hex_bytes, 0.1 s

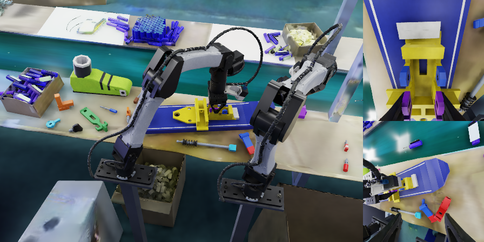R 336 781 812, -34 81 48, 86 48 -18, 64. L 133 894 881, 0 100 -1, 3 -1 -100, 49. Camera 970, 0 74 67, 100 0 0

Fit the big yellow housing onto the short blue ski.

8008008008008008005157FD8027FA7FD7F0804EF9
